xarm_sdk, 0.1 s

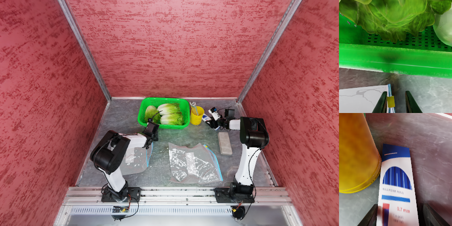R 510 -265 15, 61 51 -61, 64 -77 0, 58. L 370 172 31, 62 2 -78, 3 -100 0, 25. Camera -120 49 882, 63 0 -78, 0 -100 1
right.set_servo_cartesian([509.7, -265.3, 14.9, -179.7, -52.3, 39.4])
right.set_gripper_position(533)
left.set_servo_cartesian([370.4, 171.8, 31.1, -179.9, -38.3, 1.5])
left.set_gripper_position(233)

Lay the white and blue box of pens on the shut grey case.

right.set_servo_cartesian([512.7, -260.9, 12.9, -178.9, -52.8, 38.7])
right.set_gripper_position(523)
left.set_servo_cartesian([367.0, 176.0, 27.0, -179.9, -38.2, 2.2])
left.set_gripper_position(232)
